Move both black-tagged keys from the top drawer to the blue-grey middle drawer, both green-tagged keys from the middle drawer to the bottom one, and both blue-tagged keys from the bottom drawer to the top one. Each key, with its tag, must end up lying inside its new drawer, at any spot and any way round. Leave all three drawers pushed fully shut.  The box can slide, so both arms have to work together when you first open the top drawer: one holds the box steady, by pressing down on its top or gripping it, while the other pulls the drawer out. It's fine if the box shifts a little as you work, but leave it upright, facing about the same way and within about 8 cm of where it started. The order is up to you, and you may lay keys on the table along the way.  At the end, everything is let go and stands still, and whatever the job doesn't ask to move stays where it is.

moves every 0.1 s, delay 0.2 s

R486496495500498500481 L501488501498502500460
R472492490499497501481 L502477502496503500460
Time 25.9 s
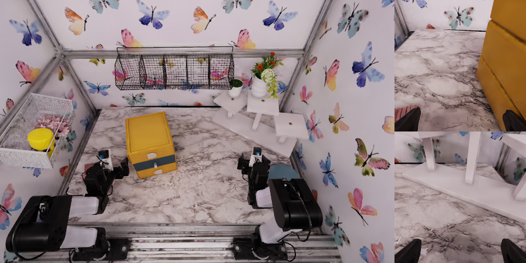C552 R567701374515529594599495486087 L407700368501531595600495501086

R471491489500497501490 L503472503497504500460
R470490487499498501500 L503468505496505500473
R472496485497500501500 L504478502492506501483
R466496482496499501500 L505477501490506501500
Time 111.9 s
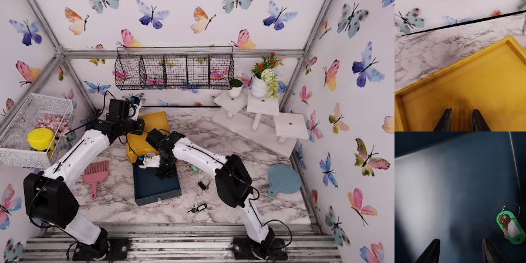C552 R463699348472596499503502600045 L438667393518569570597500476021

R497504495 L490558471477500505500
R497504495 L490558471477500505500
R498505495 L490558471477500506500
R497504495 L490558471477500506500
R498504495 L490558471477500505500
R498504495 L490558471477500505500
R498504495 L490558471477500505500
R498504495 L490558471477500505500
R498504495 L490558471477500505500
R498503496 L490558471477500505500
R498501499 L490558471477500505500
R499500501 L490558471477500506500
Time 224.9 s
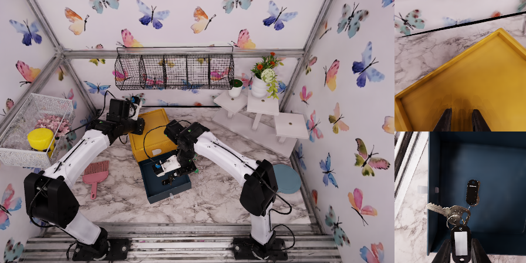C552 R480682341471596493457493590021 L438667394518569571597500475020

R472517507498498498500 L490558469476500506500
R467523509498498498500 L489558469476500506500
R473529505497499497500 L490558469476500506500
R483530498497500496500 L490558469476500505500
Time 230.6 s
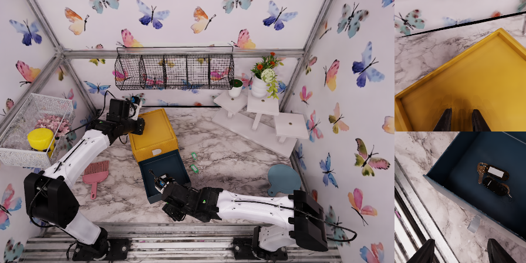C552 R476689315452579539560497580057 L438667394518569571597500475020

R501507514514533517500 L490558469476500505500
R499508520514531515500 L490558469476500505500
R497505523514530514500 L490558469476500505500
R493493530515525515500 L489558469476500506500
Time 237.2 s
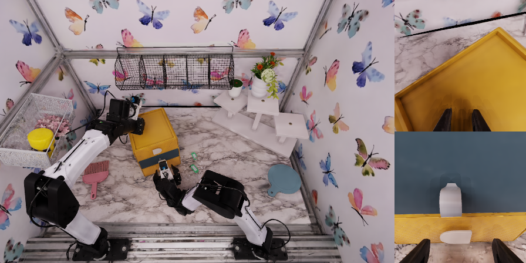C552 R462712362466529589594500535067 L438667394518569571597500476020

R497516496 L490558469476500505500
R496508499 L490558469476500506500
R495502502 L490558469476500506500
R495504500 L490558469476500506500
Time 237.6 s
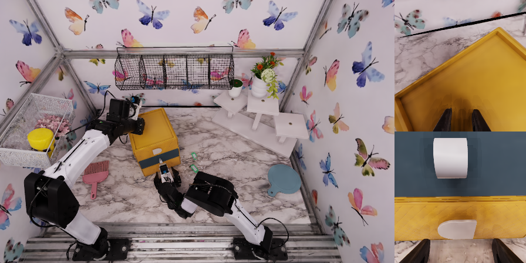C552 R461718363465525590593500536067 L438667394518569571597500476020

R498509500498498498500 L490558468476500505500
R498513499497497496500 L490558468476500505500
R497514500497497496500 L490558468476500505500
R498514500497497496500 L490558468476500505500
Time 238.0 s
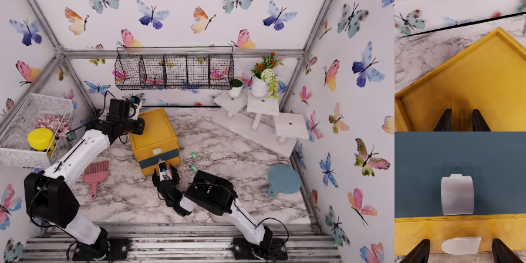C552 R459715365465522591594502535067 L438667394518569571597500476020

R499513499496498496500 L490558468476500506500
R501513498496498496500 L490558468476500506500
R501513498496498496500 L490558468476500506500
R501513498496498496500 L491558468476501505500
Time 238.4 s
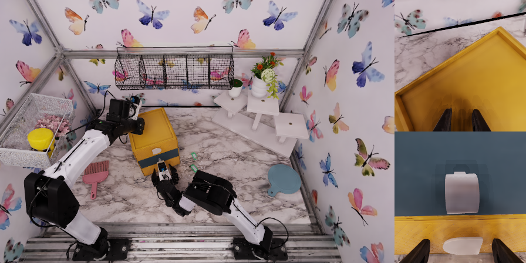C552 R458715365465522591593501536067 L438667394517568571597500476020

R501513498496498496500 L491558468476501505500
R501513498496498496500 L491558468476501505500
R501513498496498496500 L490558468476500506500
R501513498496498496495 L490558468476500506500
R501513498496498496495 L490558468476500506500
R502513498496498496490 L491558468476501505500
R503512498497499496490 L491558468476501505500
R504512499497500496490 L491558468476501505500
R505511499497500497490 L490558468476500506500
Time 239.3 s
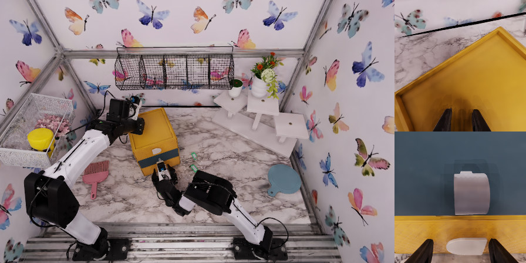C552 R457716365463522590593501538058 L438667394517568571597500476020

R505511499497500497490 L490558468476500506500
R505511498498500497490 L490558468476500506500
R504510498498500497490 L491558468476501505500
R503510497498500497490 L491558468476501505500
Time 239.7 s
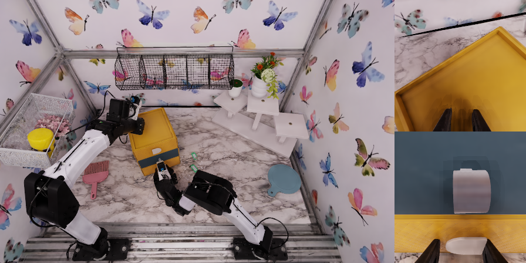C552 R457716366463523590593501538043 L437667394517568571597500477020

R502510496498499498490 L491558468476501506500
R502510496498499498490 L491558468476501505500
R502510496498499498495 L491558468476501505500
R502510496498499498495 L491558468476501505500
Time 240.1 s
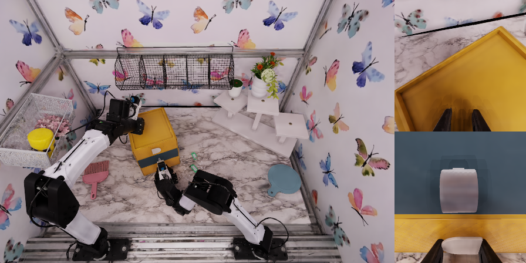C552 R458716366464523590593501537037 L437667394517568571597500477020

R506509486496499497495 L491558468476501506500
R510509476495500497505 L491558468476501505500
R516508463493500496500 L491558468476501505500
R522507453491501495500 L491558468476501505500
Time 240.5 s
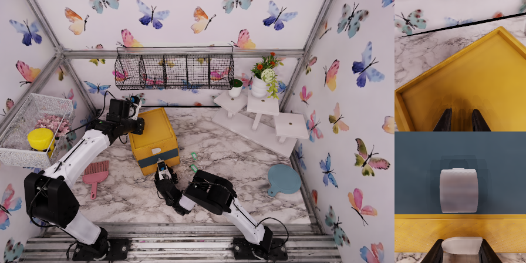C552 R458716366464523590593501537037 L437667394517568571597500477020

R520507458491501495500 L491558468476501506500
R520506458491501495500 L491558468476501506500
R521505455491501496500 L491558468476501505500
R520505458492501496500 L491558468476501505500
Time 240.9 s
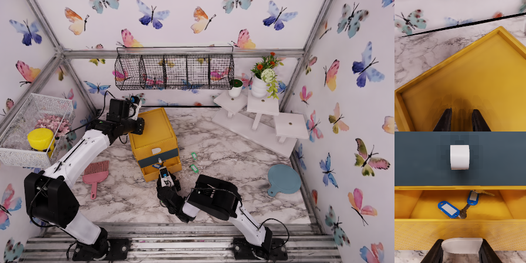C552 R462716356464528589593501537037 L437667394517568571597500477020

R521504456492502496500 L491558468476501505500
R520503458492501497500 L491558468476501505500
R520503460493501497500 L491558468476501505500
R519503463494501497500 L491558468476501506500
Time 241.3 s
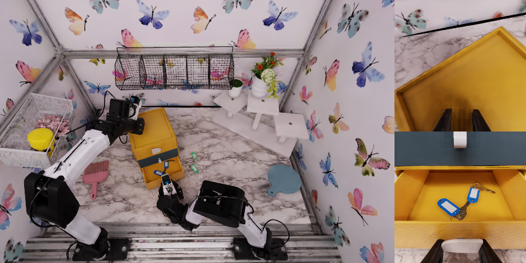C552 R466716346465534587593501536037 L437667394517568571597500477020

R517502468495501498500 L491558468476501505500
R516502471496501498500 L491558468476501505500
R516502474497501498500 L491558468476501505500
R514502478497501499500 L491558468476501505500
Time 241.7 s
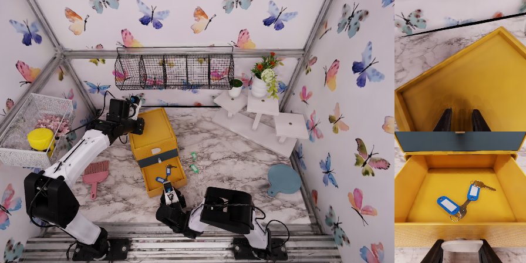C552 R469716337466538586593501536037 L437667394517568571597500477020

R514502480 L491558468476501505500
R514502482 L491558468476501505500
R514502482 L491558468476501505500
R513502482 L491558468476501505500
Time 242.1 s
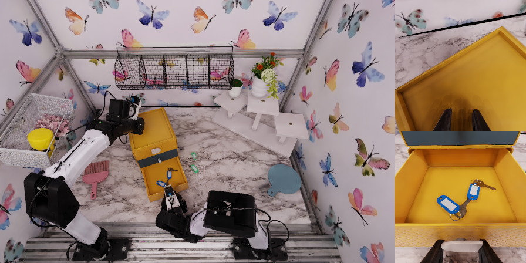C552 R470716332467539586593501536037 L437667394517568571597500477020

R513502483 L491558468476501505500
R512502485 L491558468476501505500
R511502488 L491558468476501505500
R511502490 L491558468476501505500
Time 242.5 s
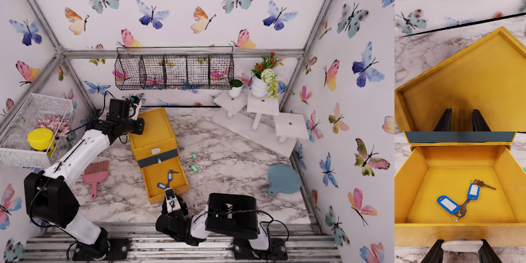C552 R471716330467540586594501535037 L437667394517568571597500477020

R511502491 L491558468476501505500
R511502491 L491558468476501505500
R511502491 L491558468476501505500
R511502491 L491558468476501505500
R509502493 L491558468476501505500
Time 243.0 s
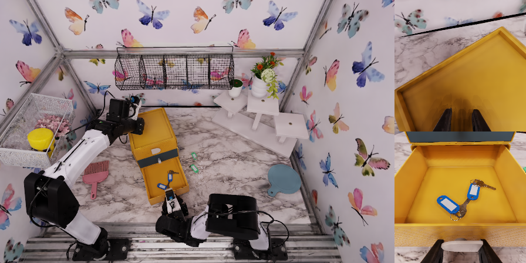C552 R471716329467540586594501535037 L437667394517569571597500477020

R506502497 L491558468476501505500
R504501500 L491558468476501506500
R504501501 L491558468476501506500
R504501501 L491558468476501505500
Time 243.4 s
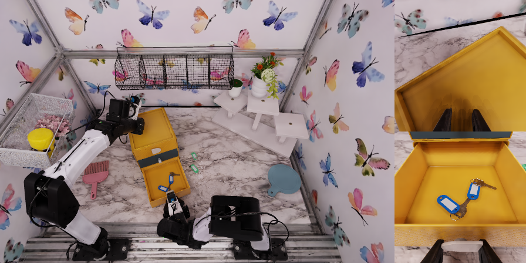C552 R473716327466541585593501536037 L437667394517569571597500477020

R504501501 L491558468476501505500
R504501501 L491558468476501506500
R504501501 L491558468476501506500
R504501501 L491558468476501505500
R503501501 L491558468476501505500
R503501501 L491558468476501506500
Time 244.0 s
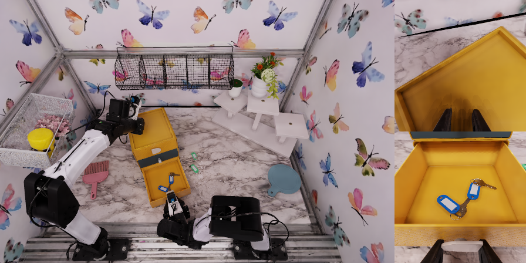C552 R473716327466541585593501536037 L437667394517569571597500477020

R503501501 L491558468476501506500
R503501501 L491558468476501505500
R503501501 L491558468476501505500
R503501501 L491558468476501506500
R502501501 L491558468476501506500
R502501501 L491558468476501505500
R502501501 L491558468476501505500
R502501500500501499514 L491558468476501506500
R502501499500501500509 L491558468476501506500
R501487499495502497505 L491558468476501506500
R499471500491504495500 L491558468476501505500
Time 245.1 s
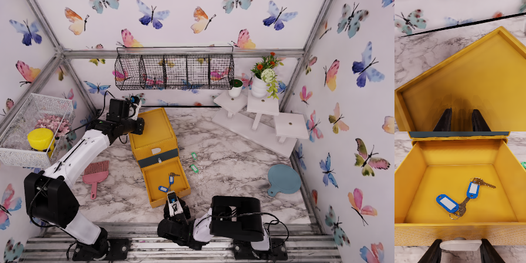C552 R474717326467542585594502535044 L437667394517569571597500477020

R497458502486506493500 L491558468476501505500
R496455503481507492500 L491558468476501506500
R501472510477507487500 L491558468476501506500
R506488515475507483500 L491558468476501506500
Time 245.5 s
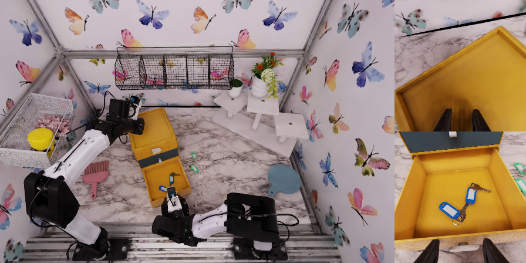C552 R474709326471547583595506530047 L437667394517569571597500477020

R506504524473506483500 L491558468476501505500
R502514529473505484500 L491558468476501505500
R501520519478501486500 L491558468476501506500
R499528516482498488500 L491558468476501506500
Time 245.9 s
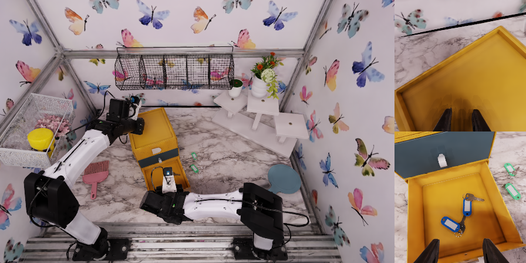C552 R472696333482563575598509515047 L437667394517569571597500477020

R495531517485496491500 L491558468476501505500
R489532524487496494500 L491558468476501505500
R488523520490496496500 L491558468476501506500
R488521516494494497500 L491558468476501506500
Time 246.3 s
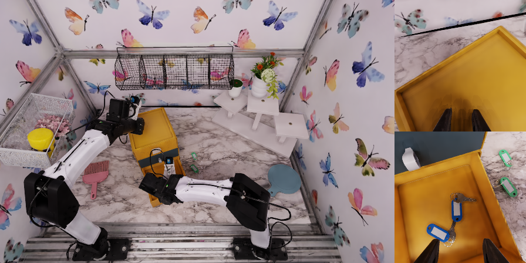C552 R474703343495578562600502505047 L437667394517569571597500477020

R487519512497492498500 L491558468476501506500
R485521512498491498500 L491558468476501506500
R484521513499492499500 L491558468476501505500
R486519513499493499500 L491558468476501505500
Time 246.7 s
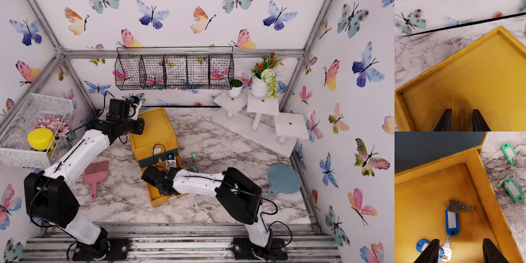C552 R475708348498582557600500502047 L437667394517569571597500477020

R486513510499493500500 L491558468476501506500
R486511508499492500500 L491558468476501506500
R487510508500492500500 L491558468476501505500
R488512509500493499500 L491558468476501505500
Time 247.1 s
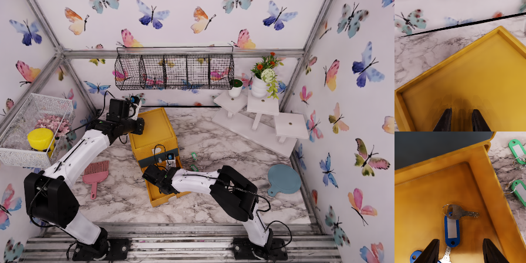C552 R474713350498583556600500503047 L437667394517569571597500477020

R489515509499493498500 L491558468476501505500
R490517509499493498500 L491558468476501506500
R489514508499493498500 L491558468476501506500
R488510507500493499500 L491558468476501505500
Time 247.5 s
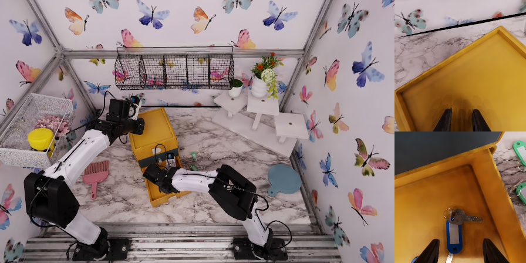C552 R473715352498583556600501503047 L437667394517569571597500477020

R489508505500493499500 L491558468476501505500
R489506504500493499500 L491558468476501506500
R489506504500493499500 L491558468476501506500
R490506504499493499500 L491558468476501505500
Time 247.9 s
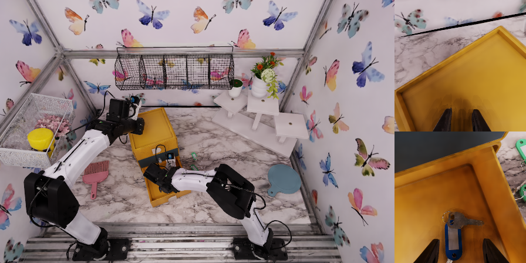C552 R473717353498582556600500503047 L437667394517569571597500477020

R490507503499493499500 L491558468476501505500
R490506503499493499500 L491558469476501506500
R490506503500493498500 L491558468476501506500
R491506504500493498500 L491558468476501506500
R491506504500493498500 L491558468476501505500
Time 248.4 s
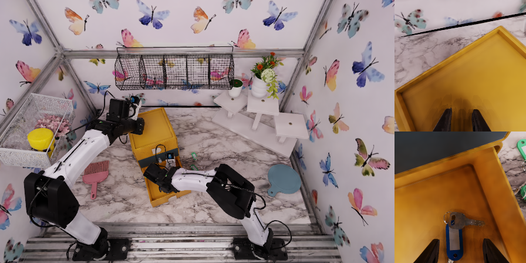C552 R473717353497583556600501504047 L437667394517569571597500477020

R491506503500493498500 L491558468476501505500
R491506504500493498500 L491558468476501506500
R491506504500493498500 L491558468476501506500
R491506503500493499500 L491558468476501505500
R491506503500493499500 L491558468476501505500
R491507503499494498500 L491558468476501505500
R492507503499493498500 L491558468476501506500
R492507503499493498500 L491558468476501505500
R492506503499493498500 L491558468476501505500
R492506503499494498500 L491558468476501506500
R492507503499494498500 L491558468476501506500
R492506503499494498500 L491558468476501505500
R492506503499494498500 L491558468476501505500
R492506503499494498500 L491558468476501506500
R492507503499494498500 L491558468476501506500
R492507503499494498500 L491558468476501505500
R492505503500494499500 L491558468476501505500
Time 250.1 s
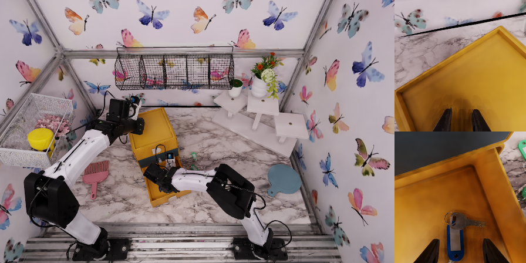C552 R472717353497582556600501504047 L437667394517569571597500477020

R491502503500494499500 L491558468476501506500
R491502503500495500500 L491558468476501506500
R492502503500495500500 L491558468476501505500
R492502503500495500500 L491558468476501505500
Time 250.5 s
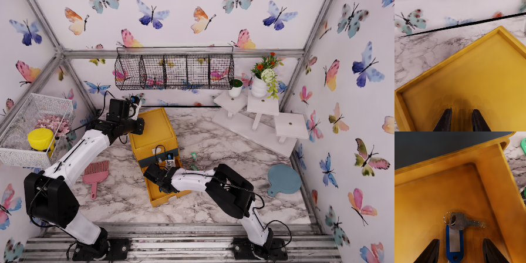C552 R472718353497583556600500505047 L437667394517569571597500477020

R492502503500495500500 L491558468476501506500
R492502503500495499500 L491558468476501506500
R491510503500495499495 L491558468476501505500
R490518502500496500495 L491558468476501505500
R490518502500497500495 L491558468476501506500
R492514502500497500495 L491558468476501506500
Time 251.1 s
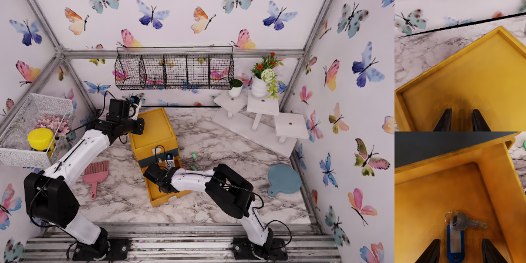C552 R472719353497583556600499507044 L437667394517569571597500477020

R494508501500497500495 L491558468476501505500
R495505500500497500495 L491558468476501505500
R496504500500497499495 L491558468476501506500
R496503499500497499495 L491558468476501506500
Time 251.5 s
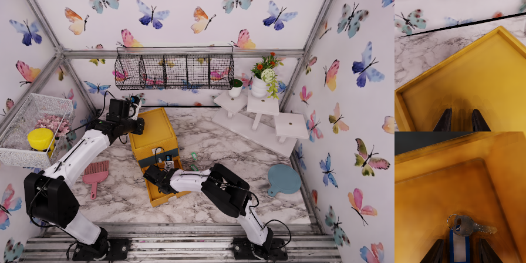C552 R471722354496583556600500507037 L437667394517569571597500477020

R496503499500497499495 L491558468476501505500
R497503500500497499495 L491558468476501505500
R497503500500497499495 L491558468476501506500
R497503500500497499495 L491558468476501506500
